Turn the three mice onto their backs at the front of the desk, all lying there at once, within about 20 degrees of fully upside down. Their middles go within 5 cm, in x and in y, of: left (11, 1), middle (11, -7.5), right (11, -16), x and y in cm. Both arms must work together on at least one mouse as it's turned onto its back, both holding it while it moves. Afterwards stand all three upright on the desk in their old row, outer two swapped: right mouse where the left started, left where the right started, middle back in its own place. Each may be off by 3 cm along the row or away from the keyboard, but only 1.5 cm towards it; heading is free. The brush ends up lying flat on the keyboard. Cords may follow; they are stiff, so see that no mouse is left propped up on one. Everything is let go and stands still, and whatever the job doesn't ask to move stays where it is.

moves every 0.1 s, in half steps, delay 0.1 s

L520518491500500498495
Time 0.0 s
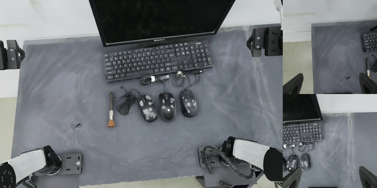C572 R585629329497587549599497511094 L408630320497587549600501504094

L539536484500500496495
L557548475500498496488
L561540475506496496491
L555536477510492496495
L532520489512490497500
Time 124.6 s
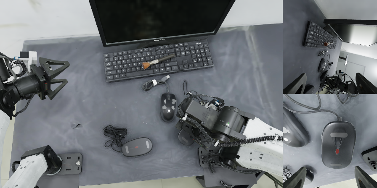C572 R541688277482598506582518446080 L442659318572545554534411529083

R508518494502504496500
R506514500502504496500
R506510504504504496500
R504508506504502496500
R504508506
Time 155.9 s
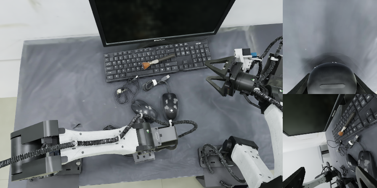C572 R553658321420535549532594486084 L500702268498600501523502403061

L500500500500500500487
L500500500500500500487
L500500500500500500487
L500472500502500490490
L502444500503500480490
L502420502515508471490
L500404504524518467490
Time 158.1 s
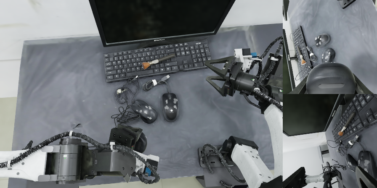C572 R553658321420535549532594486084 L499661269558571540477561424061

L536420550548532454490
L540418548548536452490
L542414542548540450490
R475488489502492506500 L542408538548542448490
R451476476505484512500 L542402536550544446490
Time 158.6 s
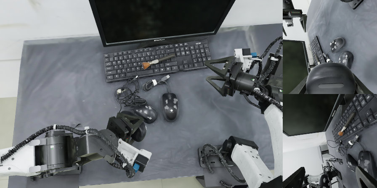C572 R552657321419534548531594486084 L500657280575552541474580446061

R430466465507478518500 L541400528548542446490
R418462454507474520500 L537400520546538448490
R420466454503474522500 L533398514544536450490
R442478469501482516500 L528404507536528454490
R445478473501484518507 L522408509536528456490
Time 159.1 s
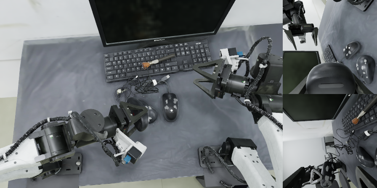C572 R539650314410523536523597495084 L503653285586537535477590462061

R441476471503484518507 L521412511538528458490
R426470461505478520500 L517418519540528458490
R447472474505486516500 L515426513534524462490
R449470480507490516500 L514424509536524462490
R451472482507492514500 L512422505536524462490
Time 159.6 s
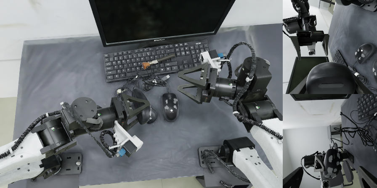C572 R527645308403513521513599499090 L505649288593525527482595474061

R447474480507490514500 L510424510538524464490
R455478488507496512500 L506428508536522466490
R468486499504502510500 L504430504535518468490
R474494503502504508500 L502434500533516468490
R478498505500504508500 L502438500531514471490
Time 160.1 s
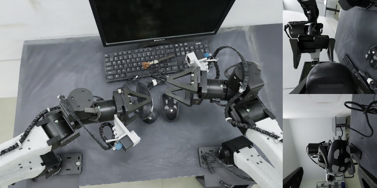C572 R518640302401505509505600503090 L506645290597515520488598483061

R480500505500504506500 L498444502527512473490
R480502505500506506500 L498446502527510475490
R482502505502506504500 L496446500525508477490
R482502505500506504500 L496448500525508477490
R484504507500506504500 L496450502525508477490
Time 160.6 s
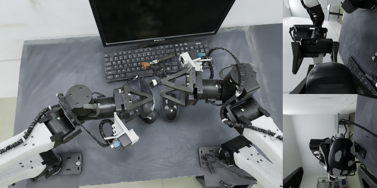C572 R515638300400502505502600504090 L507643291598510516491599488061

R488504509500508504500 L496452504525506479490
R492506510500510502500 L494452500523504479490
R497508512500512502500 L494452498523504479490
R497510512498510502500 L494452500521502479490
R497510512498510500500 L492454500521502481490
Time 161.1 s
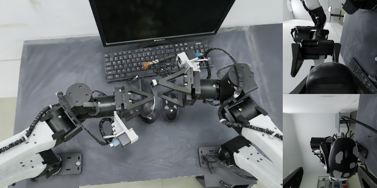C572 R513637300400500504500600505090 L507642291599508514494599490061

R497512512498510500500 L494460500517502483490
R498512510498510500500 L496462498515502485490
R500508508500508500500 L498466498513500487490
R500502506 L498470498512500489490
R500496502 L498478500508498492490
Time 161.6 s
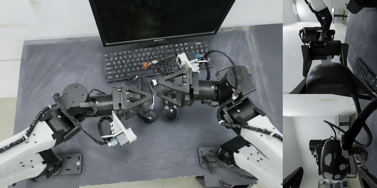C572 R513639301400501509501600504090 L507639291599502513499600496061

R500496500 L498484500504498494490
L498492500
hold
hold
hold
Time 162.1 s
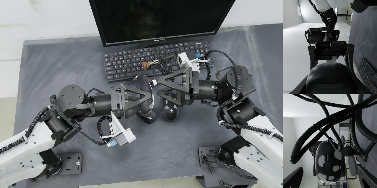C572 R513639301400500509501600504090 L506637291599498513502600499061

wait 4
R482496497500492498500
R468496495500486498500
R460494496502484496500
R470484499504488500500
R476478499508490502500
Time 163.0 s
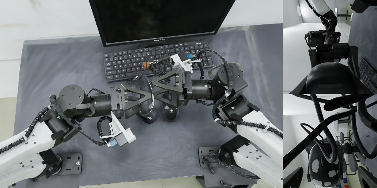C572 R508641300400503503503600501090 L506637291599499513502600499061

R478480501506492502500
R476484501506492500500
R476482501506492500500
R478482501506492500500
R478484503504492500500
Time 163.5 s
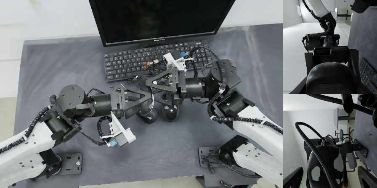C572 R504640300400503498503600503090 L506637291599499513502600498061

R480488503502492500500
R486490503502494500500
R492490500
R494486500
R494486500
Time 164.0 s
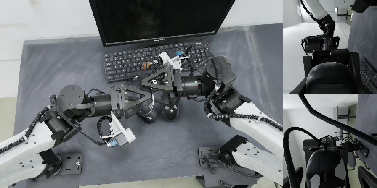C572 R503640300400504496504600502090 L506637291599499513502600498061

R494486500
R496486500
R496490500
R498496498
hold
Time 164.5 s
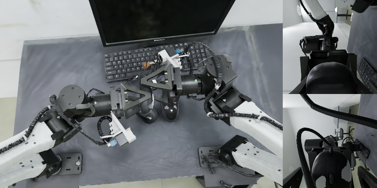C572 R502638300400503496503600504090 L506637291599499513502600498061

hold
hold
hold
hold
R500502500500500498460
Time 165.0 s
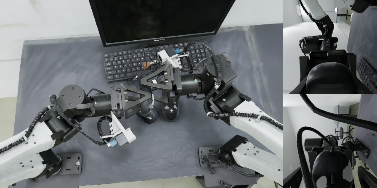C572 R502638300400503494503600505090 L506637291599499513501600498061

R500502500500500498460
R500502500498500498477
R500500500500500500490 L502504500
R500500500500500500491 L502504500
R500500500500500500491 L500504500
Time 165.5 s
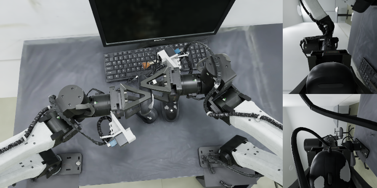C572 R502638300400504494503600505059 L506637291599498514502600499061

L500504502500500502523
L500504500500500502523
L502504500500502502517
hold
hold
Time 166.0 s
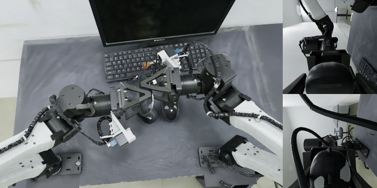C572 R502638300400504494504600504059 L506637291599499514501600498082

hold
L476500495504496498500
L452498494508490494500
R510500504500502496490 L424500500508482494500
R520502505500502492490 L410500508506476496500
R528502507498504490490 L414502512504474500500
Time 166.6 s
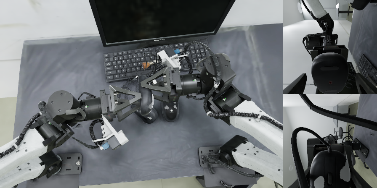C572 R502639300400506494506600503059 L494636291597494523505600503082

R540500508499506486490 L419514520496472506500
R550500508499506482490 L421526526491472512500
R550502504497504482490 L429534529487474515500
R550510502495502480490 L429540527485474517500
R552520498493502478490 L427540525483474517500
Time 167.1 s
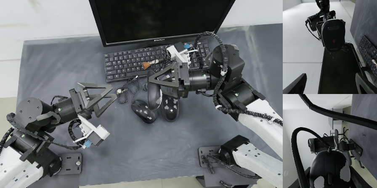C572 R509638303401514498514599504059 L480636297590497542502600503082

R548518496493502480490 L433532519485478515500
R550518494493500480490 L431524517487478513500
R552516492491500480490 L431516517489480513500
R548516492491500482490 L437506515490482510500
R554522491489500478490 L446498509494486508500
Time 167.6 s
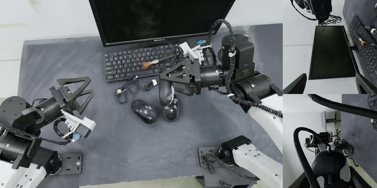C572 R518638306403526502526597503059 L463641304578508562495600493082

R562528493485500473490 L456494502496490508500
R578530496484502467490 L474490495498496506500
R588534494482504463490 L492486490
R567536483483502471490 L503486488504508502500
R569542479481502469490 L504484490504506500500
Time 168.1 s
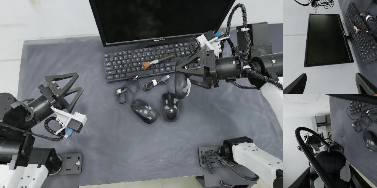C572 R531639311409542507542591500059 L457643306573514567491599489082

R575544482480502465490 L504482492506506500500
R580538492480506465490 L504480492506506500500
R582542494480504461490 L504480492506504500500
R584546490478504461490 L502486496
R580544490478504463490 L502494498
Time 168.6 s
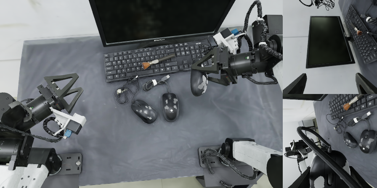C572 R544644315420560509559580496059 L457641304574512566491599492082

R582548492478506461490
R582550492478506461490
R580546492478508463490
R584548494476508461490
R584550496476510461490
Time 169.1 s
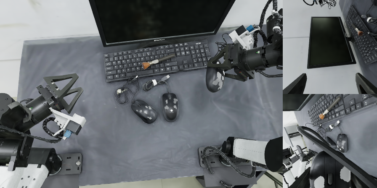C572 R558651320436576511576565490059 L458641304575512565491599492082

R578546494476510463490
R567558487476512459490
R557564485478512453490
R527578477478516447490
R498592466475518445490
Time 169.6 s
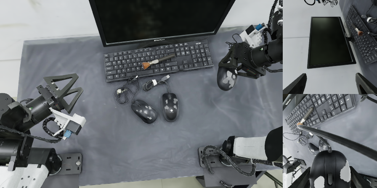C572 R569660323458590509589543483059 L458641304575512565491599492082

R490576460478518457490
R492564464486522459490
R493564468492526458490
R488566463490524458490
R486574463490524464490
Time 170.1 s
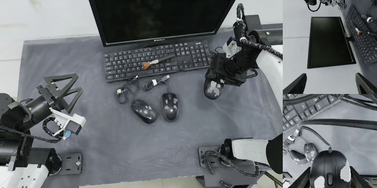C572 R559674318479598501596521479059 L458641304575512565491599492082

R497580470494526466490
R497590470495524468490
R505568476497520474490
R505566482497518478490
R509568484495518480490
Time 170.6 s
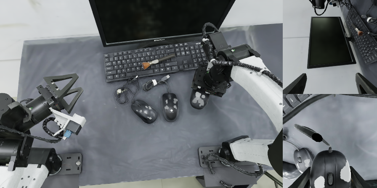C572 R554685315490599503596510474059 L458641304575512565491599492082

R507574476491514482490
R511568473491512482490
R513556477493512484490
R517542479495510484490
R519538477493510484490
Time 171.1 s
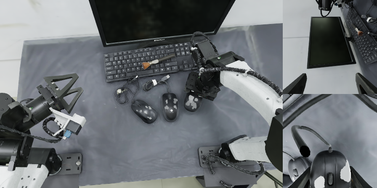C572 R550694315492600503596508472059 L458641304575512565491599491082

R519536475491510484490
R521540471489510484490
R521540469489508484490
R520538467489508484490
R521538469491508484490
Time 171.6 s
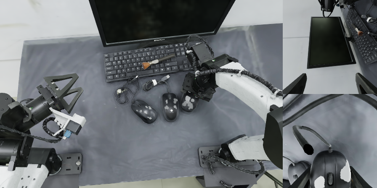C572 R548697315492600503595508471059 L458641304575512565491599491082

R525534471491508484490
R529528471489508484490
R531524473489508484490
R531522471489508484490
R531522471489508484490
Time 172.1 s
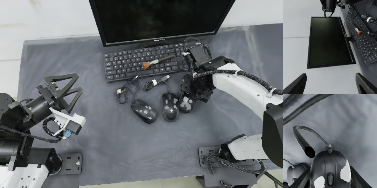C572 R547699315492600504595509471059 L458641304575512565491599491082

R533522470489506484490
R529518473491506486490
R521512479494504490490
R513504485496502492490
R508500490496500496490
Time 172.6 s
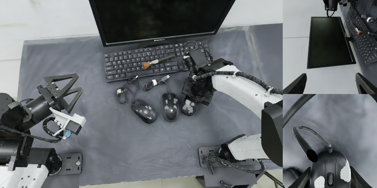C572 R550702312498600501595502468059 L458641304575512565491599491082

R506500492
R502500494
R502500496
hold
hold
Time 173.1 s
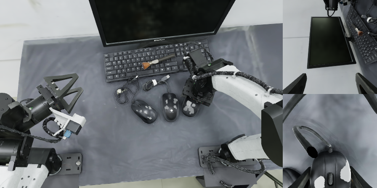C572 R551702311499600500595501467059 L458641304575512565491599492082

hold
hold
R498500500500500500519
R498500500500500500519
R498500500500500500513
hold
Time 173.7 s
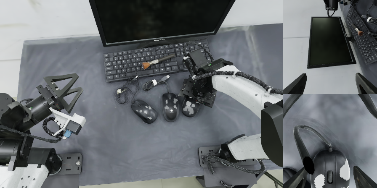C572 R551702311499600500595501467076 L458641304575512565491599492082

hold
hold
R498482500506500504500
R498464502514500507500
R498430502523500513500
R498400504531500517500
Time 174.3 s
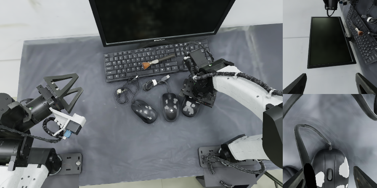C572 R551698311497600504595504468076 L458641304575512565491599492082

R502380502523498513500
R506372502512494509500
R518372505503482514500
R534378500497472520500
R546388490491464524500
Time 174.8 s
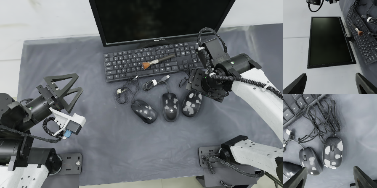C572 R554677314491599512595512471076 L458641304575512565491599492082

R539392484491454528500
R523408481493454528500
R513428481493458524500
R497458482493468518500
R489474488497478516500
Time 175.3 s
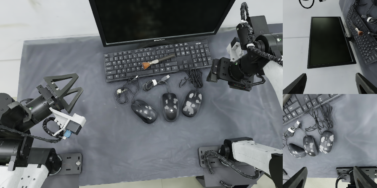C572 R563662312480598503597521488076 L458641304575512565491599492082

R486482495503486514500
R488482503505492512500
R490484506506496510500
R490484508506498510500
R490486510506498508500
